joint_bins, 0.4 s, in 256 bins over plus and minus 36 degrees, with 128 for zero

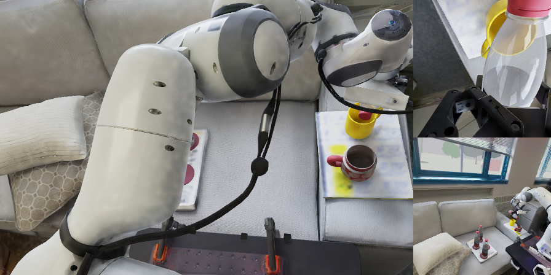R joints -8 68 -27 -81 64 153 -53, 643 -381 245, 30 -8 -95, 33 94 2, 66. Camera 0 -212 1069, 48 30 -82, 15 -95 -26

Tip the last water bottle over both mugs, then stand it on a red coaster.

117 139 148 150 154 157 98 80
